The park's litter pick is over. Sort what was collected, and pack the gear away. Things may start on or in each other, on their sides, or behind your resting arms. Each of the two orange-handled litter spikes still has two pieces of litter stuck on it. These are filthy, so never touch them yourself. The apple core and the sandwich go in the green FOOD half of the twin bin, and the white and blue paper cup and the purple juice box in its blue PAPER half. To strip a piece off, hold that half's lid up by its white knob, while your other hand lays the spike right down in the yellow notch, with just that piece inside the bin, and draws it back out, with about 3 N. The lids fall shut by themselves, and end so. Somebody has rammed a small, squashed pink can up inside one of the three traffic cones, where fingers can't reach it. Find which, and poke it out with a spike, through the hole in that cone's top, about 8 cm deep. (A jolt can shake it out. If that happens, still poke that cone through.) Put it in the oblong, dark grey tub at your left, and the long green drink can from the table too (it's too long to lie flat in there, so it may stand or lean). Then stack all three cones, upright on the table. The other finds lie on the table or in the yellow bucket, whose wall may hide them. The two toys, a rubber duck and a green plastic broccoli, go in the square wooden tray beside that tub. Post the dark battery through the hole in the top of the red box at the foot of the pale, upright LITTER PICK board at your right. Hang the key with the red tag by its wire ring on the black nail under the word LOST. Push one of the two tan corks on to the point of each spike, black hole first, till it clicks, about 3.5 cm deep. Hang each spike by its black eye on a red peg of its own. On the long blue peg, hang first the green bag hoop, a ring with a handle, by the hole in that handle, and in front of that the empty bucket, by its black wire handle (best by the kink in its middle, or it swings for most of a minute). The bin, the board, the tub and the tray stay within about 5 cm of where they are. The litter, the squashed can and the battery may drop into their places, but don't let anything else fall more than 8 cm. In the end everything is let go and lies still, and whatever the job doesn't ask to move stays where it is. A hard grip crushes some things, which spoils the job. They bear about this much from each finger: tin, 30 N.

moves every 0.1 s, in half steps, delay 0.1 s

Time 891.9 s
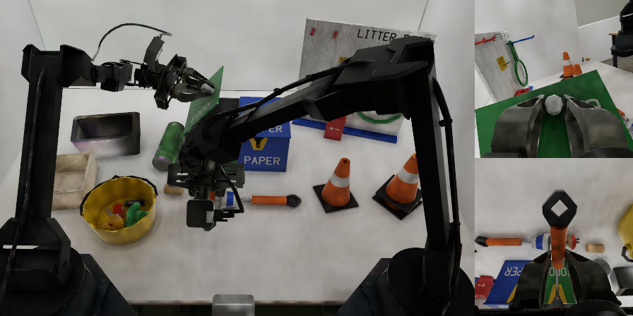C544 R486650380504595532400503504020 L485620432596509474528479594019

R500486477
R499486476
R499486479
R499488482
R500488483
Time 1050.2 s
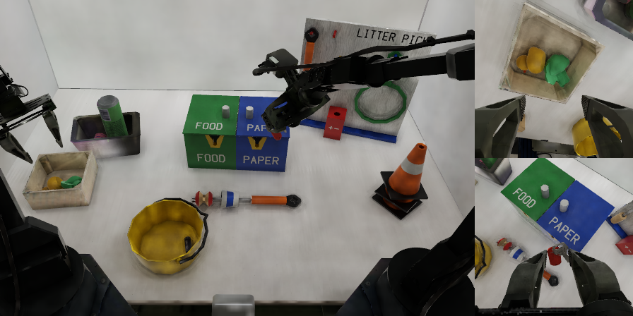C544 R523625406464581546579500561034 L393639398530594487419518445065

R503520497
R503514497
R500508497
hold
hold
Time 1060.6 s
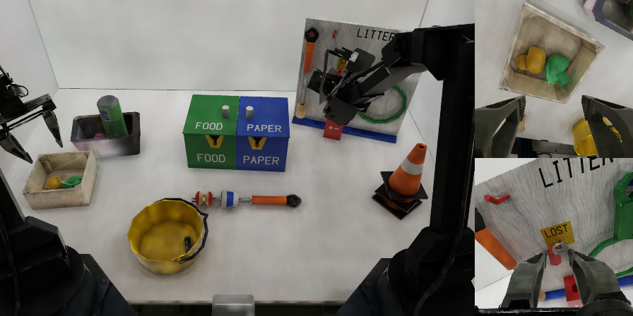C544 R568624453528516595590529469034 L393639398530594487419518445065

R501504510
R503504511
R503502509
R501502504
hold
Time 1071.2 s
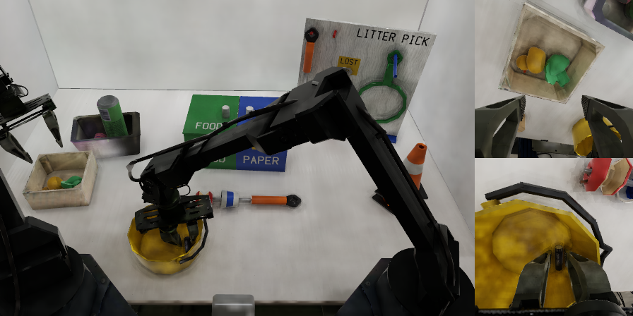C544 R474666357512599502598488518017 L393639398530594487419518445065

R501502499500500500493
R503500500500500500493
R501500499500500500495
R500500500500500500495
R500500500500500500505
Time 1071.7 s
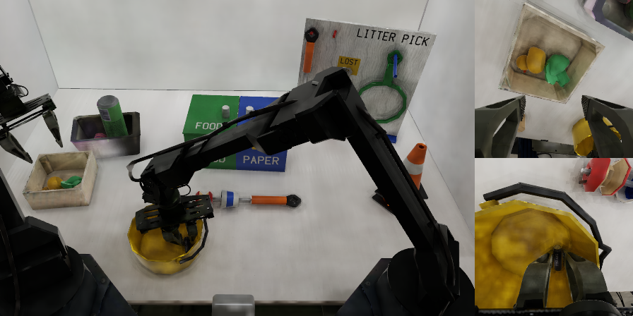C544 R474666357512599502597487518014 L393639398530594487419518445065

hold
hold
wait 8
R503454500
R503406500
R511376514500502508500
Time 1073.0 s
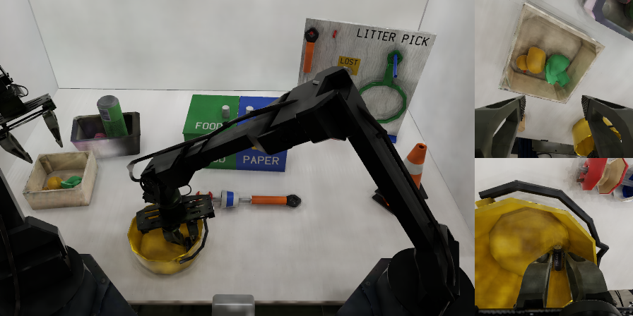C544 R475664356514599502597486518014 L393639398530594487419518445065

R520370528500502517500
R538406544500508523500
R551438551501514524500
R555458553501514527500
R534468537501510521500
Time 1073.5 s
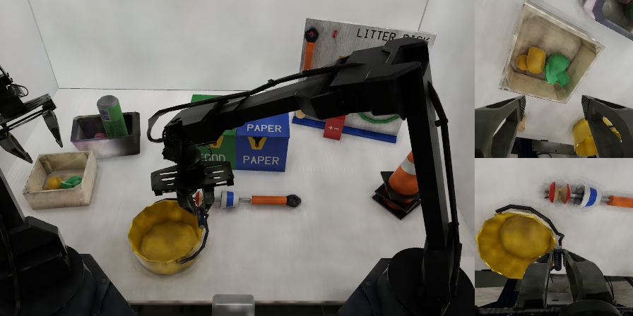C544 R484645363503600501599497513014 L393639398530594487419518445065

R534470537504510521500
R538470538507512524500
R549466550510516527500
R534474540507512518500
R534476540508512517500
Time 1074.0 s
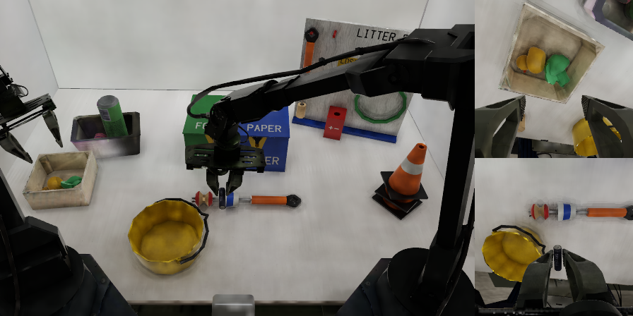C544 R495641372489599504599511502014 L393639398530594487419518445065

R537474540511512520500
R548470551513516524500
R555468558515520524500
R556470557518520521500
R549472553520518520500
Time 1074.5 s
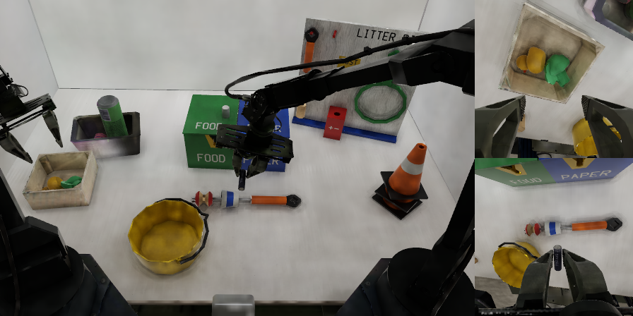C544 R506637381476596514597525492014 L393639398530594487419518445065

R549472553521518519500
R553470554523518517500
R552472553521518516500
R553474554524518513500
R553472557525520511500
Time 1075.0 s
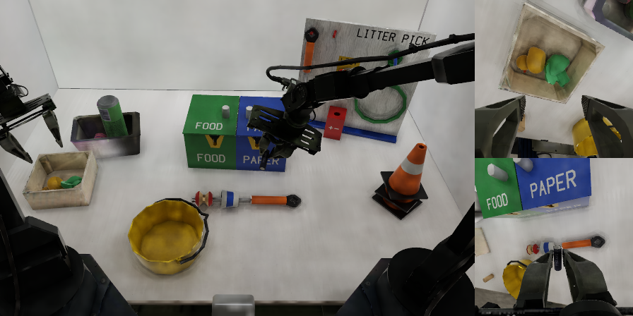C544 R518633392469590531591538483014 L393639398530594487419518445065

R551472554525518511500
R555474556525518509500
R558476558527518504500
R559478560527516502500
R560480561530514499500
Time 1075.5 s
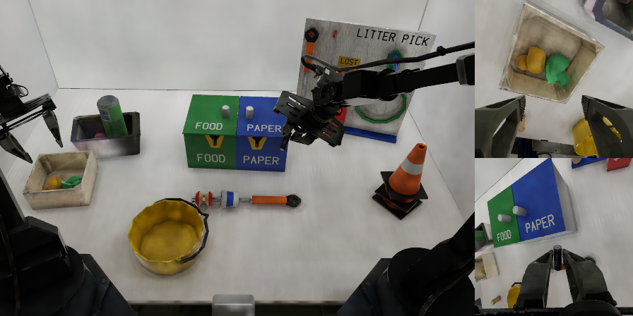C544 R530630403470581551586546477014 L393639398530594487419518445065

R562482565531512495500
R553486560528510495500
R551494557530506487500
R549504555533502479500
R549508555534500475500
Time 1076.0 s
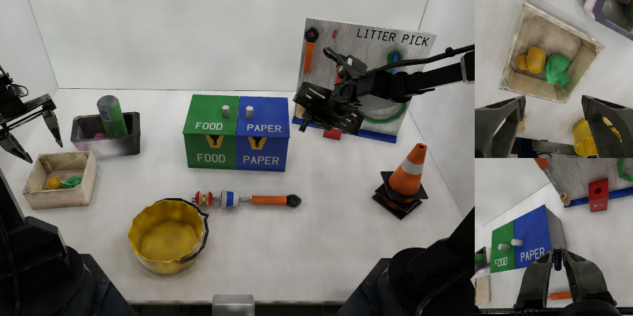C544 R543627415479569570587546482014 L393639398530594487419518445065

R548508554534500475500
R548512557533504473500
R549514558533510473500
R549516558531516475500
R549516558528518475500
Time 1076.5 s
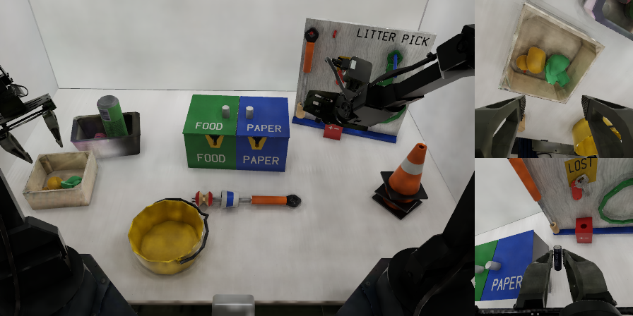C544 R553630426494552585594531488014 L393639398530594487419518445065

R546510561528518475500
R543508561528518472500
R542504560527520470500
R541504555526520469500
R534506554524518470500
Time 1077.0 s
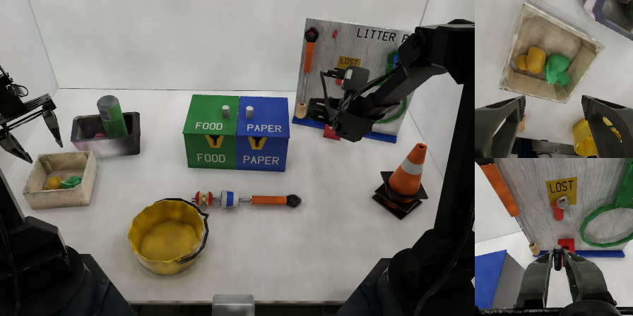C544 R565635438518533593597511477014 L393639398530594487419518445065

R527506553523518472500
R514502537516512482500
R503504534510504493500
R497508534506500497500
R501508535
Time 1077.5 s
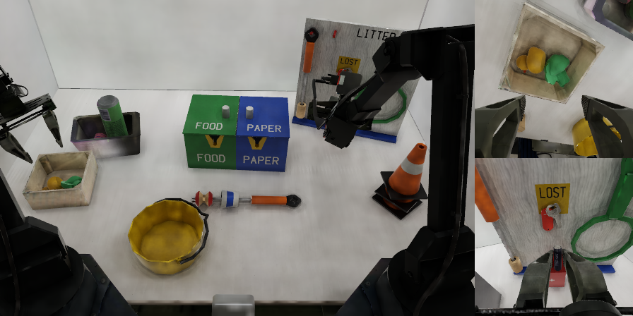C544 R569638445528523593596502471014 L393639398530594487419518445065

R504506533
R508502526
R503502520
R501504516
R500506514
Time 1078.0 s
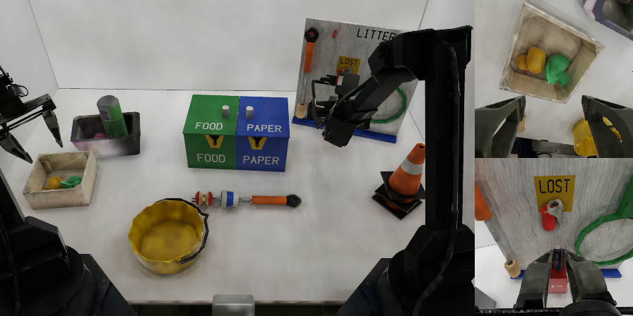C544 R570641449528522593596501471014 L393639398530594487419518445065

R500504517
R501502516
R501502516
R501498513
R500492511
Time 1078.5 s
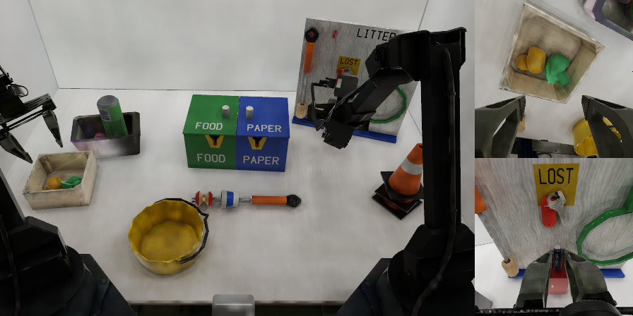C544 R570643450528523593596500471014 L393639398530594487419518445065

R499490510
R499488510
R496490510
R499490510
R499492507
R500498503
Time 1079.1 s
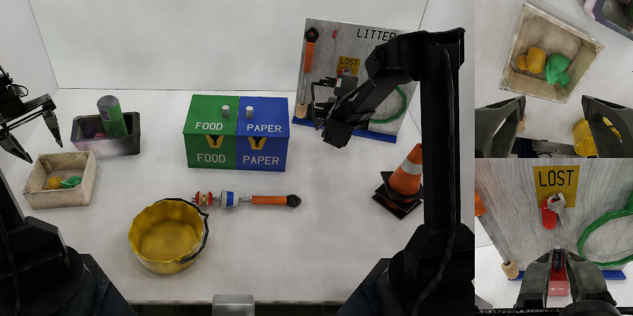C544 R570643451528522593596501471014 L393639398530594487419518445065

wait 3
R499504501
R499510499
R499510499
R500508500
R500508500
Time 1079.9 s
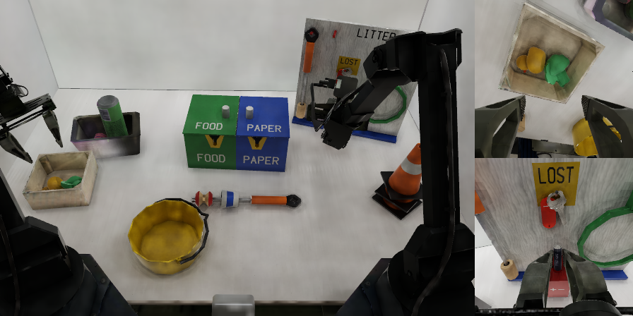C544 R570644451528521594596501471014 L393639398530594487419518445065

R500506500
R499504501
R500502503
R500504503
R503504503
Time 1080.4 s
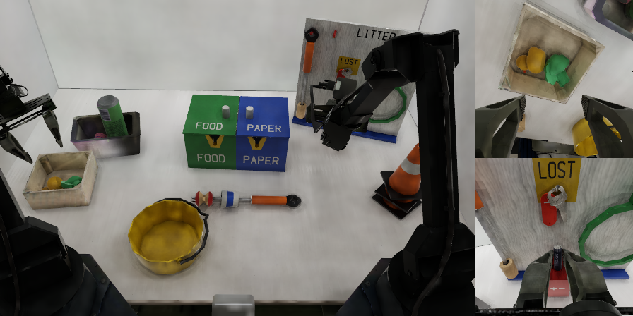C544 R570645451528521594596501471014 L393639398530594487419518445065

R501508501
R503508500
R501510499
R501510499
R501512499
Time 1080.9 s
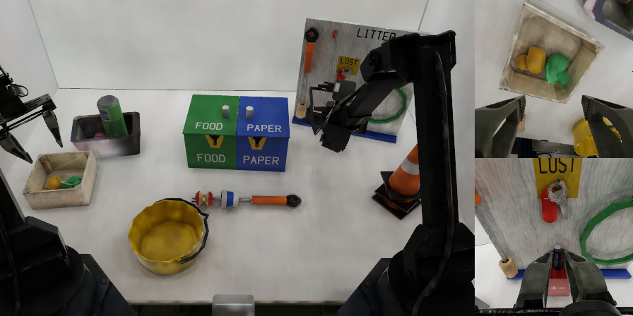C544 R570646452528521594596501471014 L393639398530594487419518445065

R501510499
R500506500
hold
hold
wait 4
R500502500500502500514
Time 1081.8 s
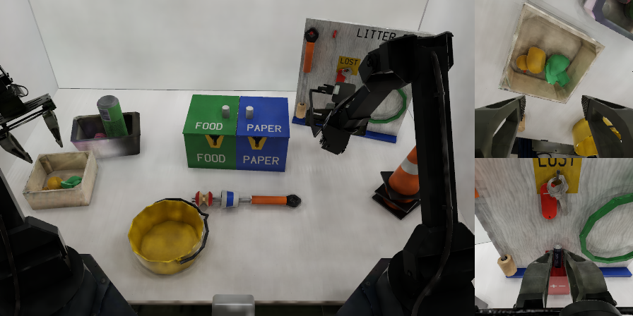C544 R570648451528521594596501471014 L393639398530594487419518445065

R500500500500502500510
R501500499500502500505
hold
R486476463
R476452425
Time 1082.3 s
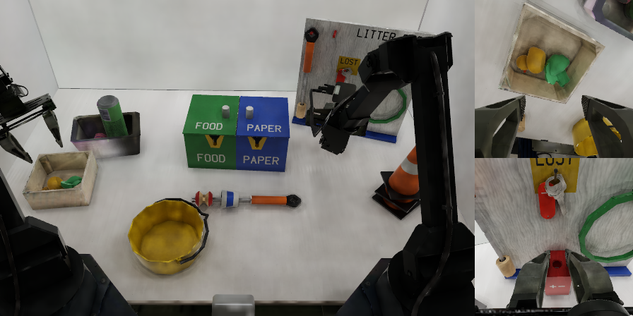C544 R571648451530521593595502469023 L393639398530594487419518445065

R464442412500498503500
R457446416499496507500
R469464435499498507500
R476478448494500520500
R479486456488500531500
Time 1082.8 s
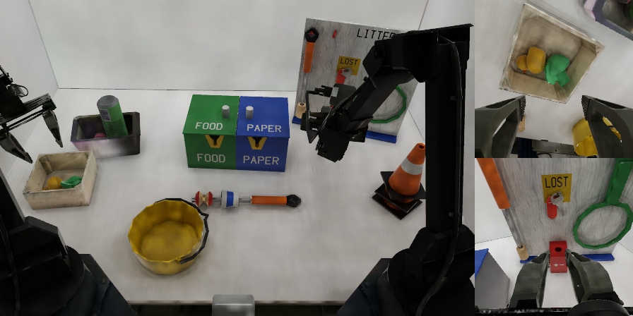C544 R564640436528523593595505470023 L393639398530594487419518445065

R478490457486500540500
R473494456483500542500
R471500456483500542519
R469502457481500541519
R469502457481502541511
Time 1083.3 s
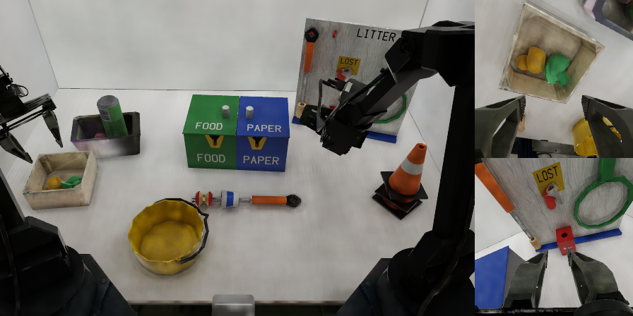C544 R559637428519540590590530467036 L393639398530594487419518445065

R468502456481502541500
R468504456480502539500
R468506456479502538500
R468506456479504538500
R469510455479506538500
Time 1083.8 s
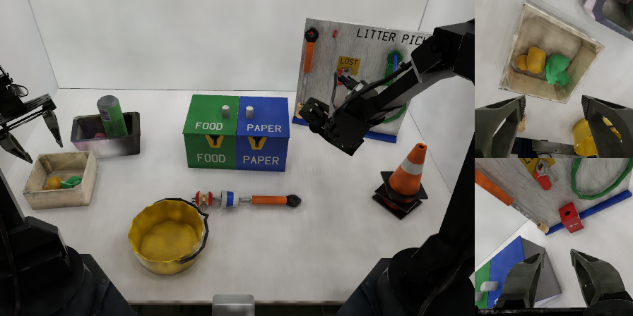C544 R552637421507555583575552459042 L393639398530594487419518445065

R471512456477506537500
R471514456476506535500
R472514457476506535500
R475516457474506534500
R473520456472504531500
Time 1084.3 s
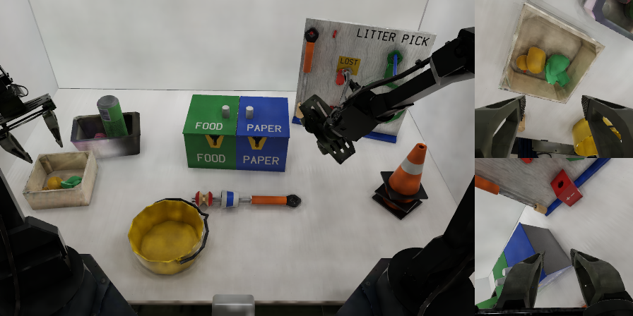C544 R545638413493568573555564446042 L393639398530594487419518445065

R475522452469504531500
R473524450466506531500
R472524452466506531500
R472524457466508528500
R473524462467510527500
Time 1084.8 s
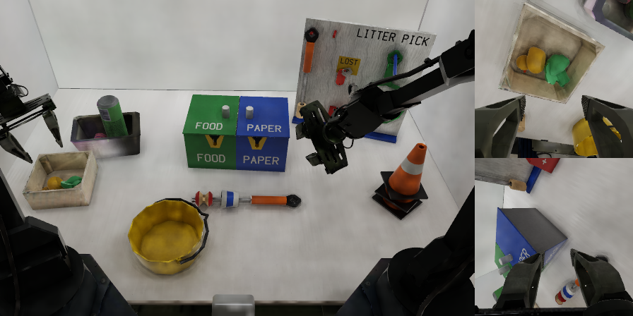C544 R538642403477581554536559428042 L393639398530594487419518445065

R475522466467508524500
R476528467466508522500
R478528469465510521500
R479528467465510521500
R478528466463510520500
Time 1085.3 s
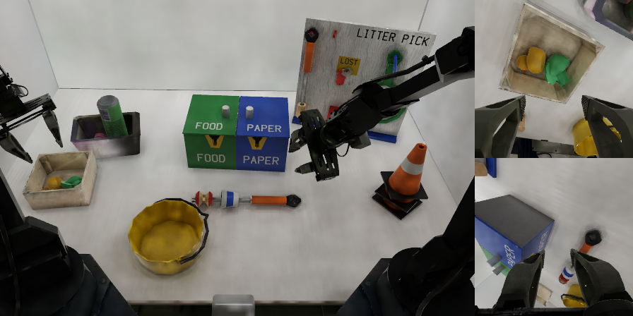C544 R533645398466586538521547414042 L393639398530594487419518445065

R479526467463512520500
R478526469462512518500
R479526467463512517500
R486518477474508511500
R487514482477506511500
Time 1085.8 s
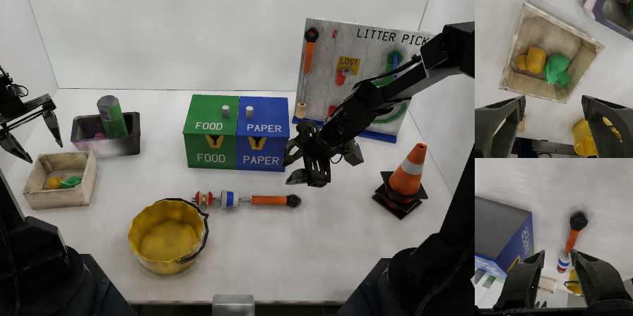C544 R528649392456588518508524403042 L393639398530594487419518445065

R487514482477506511500
R487516479474508511500
R492512486482506507500
R493510487486504506500
R493510487486504506500
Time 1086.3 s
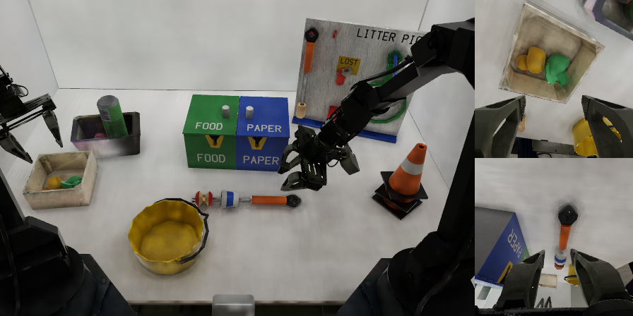C544 R526651390452587509503512401042 L393639398530594487419518445065

R493510487486504506500
R494510489484504507500
R493510487484504507500
R494508489484506507500
R496506490489504503500
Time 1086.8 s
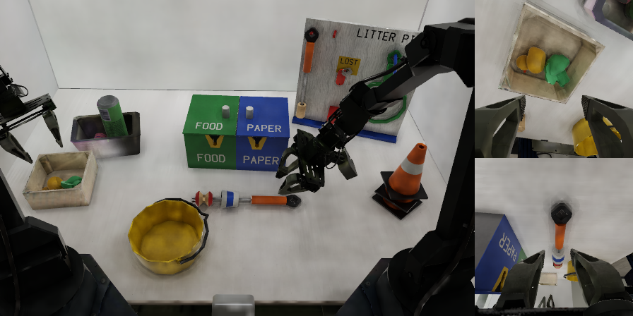C544 R525652388449586503501504400042 L393639398530594487419518445065

R499504493493502501500
R500504494
R500504494
R499502493
R499502496
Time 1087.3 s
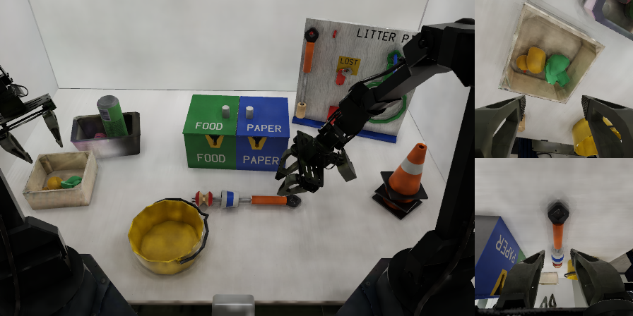C544 R524653388448586501499501400042 L393639398530594487419518445065

R500502497
hold
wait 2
R489520500
R479536498
R475542500
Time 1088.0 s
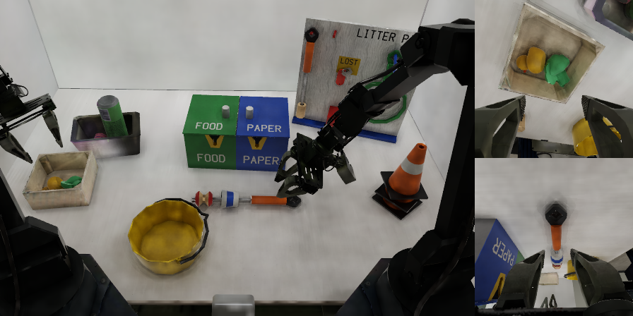C544 R523656387448586500497499400042 L393639398530594487419518445065

R477528497
R480522497
R480522497
R480522497
R482518498
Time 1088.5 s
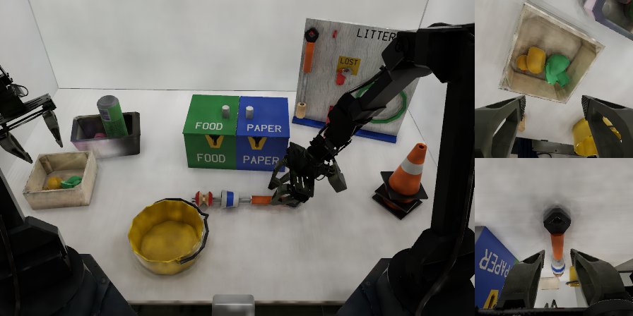C544 R520661387448586500497499400042 L393639398530594487419518445065

R486512497
R487510499
R487510496
R486510497
R487510496
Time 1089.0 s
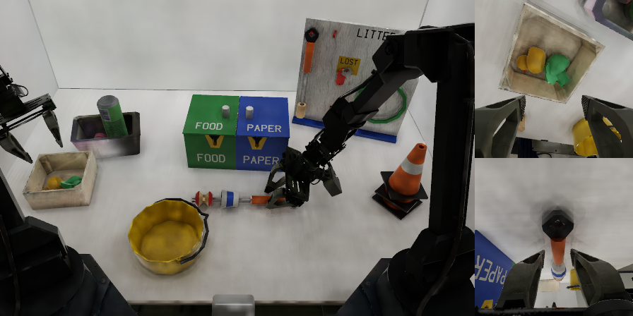C544 R518664387448585500497499400042 L393639398530594487419518445065

R490508496
R492504497
R493502496
R493498496
R494500497
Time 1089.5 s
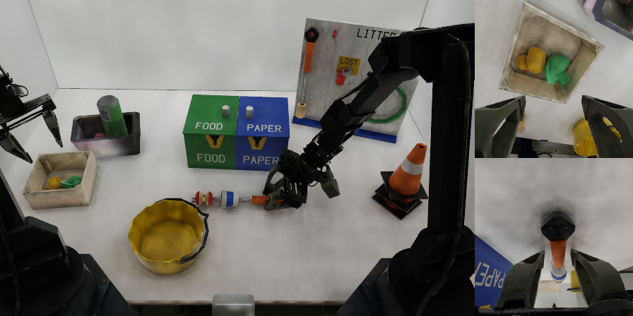C544 R517666387448586500497499400042 L393639398530594487419518445065

R496500499503496500460
R496498499501496499460
R497498497500498500473
R499498499500498500480
R497498500500500500480
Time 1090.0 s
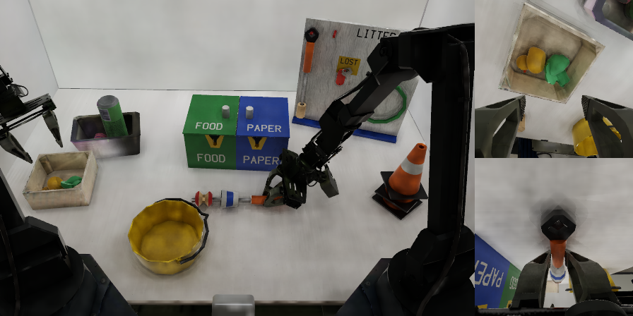C544 R517666387448586500499500400020 L393639398530594487419518445065

R497498500500500500480
hold
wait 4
R499470499 L514498506504508496500
R496440496 L530498510509516492500
R492416497 L544496516513524490500
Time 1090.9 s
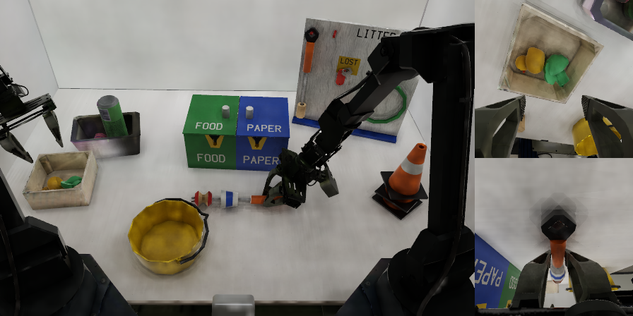C544 R517664387449586500498499400020 L394638398531594487418520447065

R494436494 L538498510509518492500
R494460491503514503490 L548494514514522489500
R493474490503530503490 L558492519520530486500
R490476490504542504490 L571492523523536483495
R487476487504546504490 L578492525523538483495
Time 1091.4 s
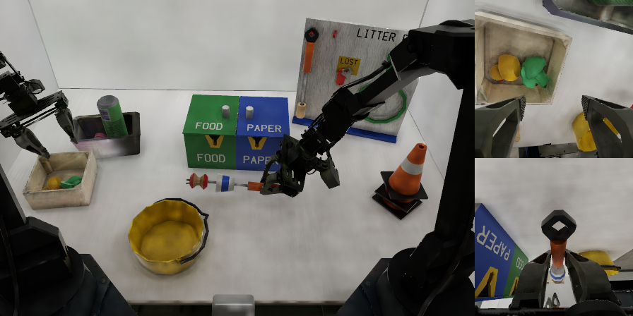C544 R515653386448585507488501401020 L403638401537592491412532466064

R489476486503548503490 L580492525524536482490
R486476486503550503490 L578490525526536483490
R479472479511542497490 L576490526526534483490
R473468473518536493490 L578492525527534485490
R469462469528524486490 L578492525527534485490
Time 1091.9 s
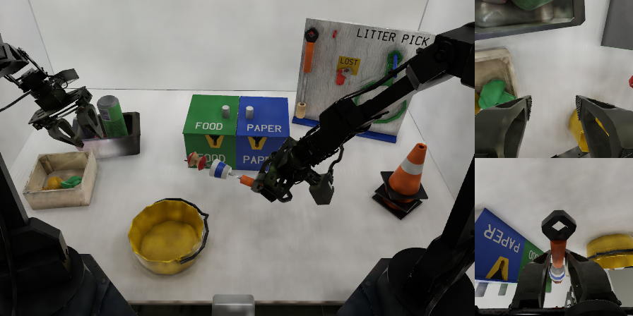C544 R510647383453583529455506411020 L418637407547588496412547498049

R468460467535514482490 L578490525528534483493
R471462470531520486490 L579490523528536483500
R472464474525528495490 L579492523527534485500
R482472479513538501490 L582494523527534485500
R486476486503544506490 L580494525530532485500
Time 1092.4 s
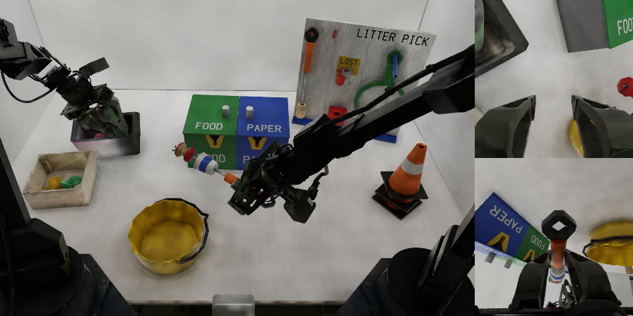C544 R501639375467579552441525424020 L433635412556583501421553532041

R484476493499546510490 L580498525530532485500
R482476493496546513490 L580500525528532486500
R483480491494546511490 L580502522527532485500
R485484490491546508490 L582500526530532485500
R486488489489544508490 L582498529531530486500
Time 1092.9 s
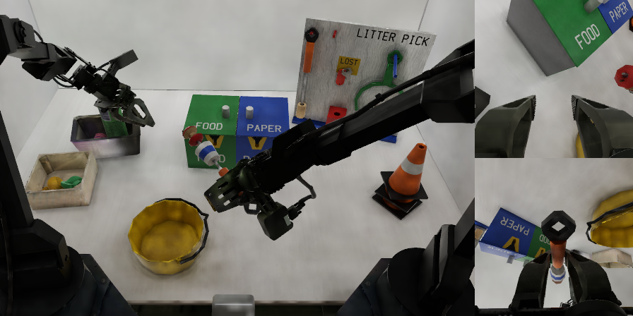C544 R497633372481578559415516451020 L451634418565576504441548565041

R486488489489544508490 L582496532531530486500
R487490490487544507490 L583496530533530485500
R486490489486544506490 L583494530534528486500
R486490489484544507490 L583494530534526486500
R486490489484544507490 L585494532534526486500
